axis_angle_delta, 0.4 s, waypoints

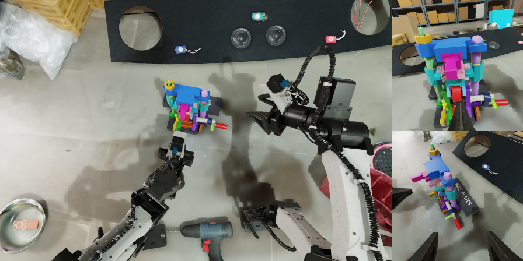R 307 -183 277, 58 61 -54, 70 -72 -5, 59. L 291 28 188, 92 -37 -12, -38 -92 -8, 0. Camera 87 17 829, 30 -5 -95, -15 -99 0

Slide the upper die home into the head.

right position: 2.2 -3.2 1.8; rotation: 0.52 -0.69 0.50 14.6; gripper: 6.0
left position: 0.6 0.4 3.0; rotation: -0.76 -0.55 0.34 7.4
